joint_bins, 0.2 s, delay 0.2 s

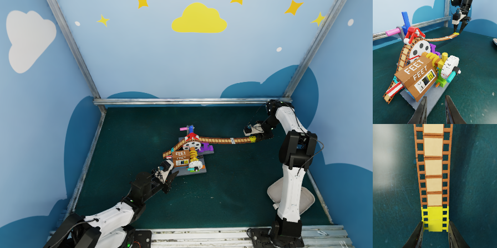R joints -4 139 124 -76 -15 -107, 468 -328 61, 1 26 -97, 99 14 4, 34. L joints -30 63 7 41 13 6, 251 113 125, 68 -67 -28, -71 -71 -2, 24. Camera -112 78 906, 63 -3 -78, -2 -100 2

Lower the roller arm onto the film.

122 132 135 127 136 123 0 128 128 128 128 128 128 66
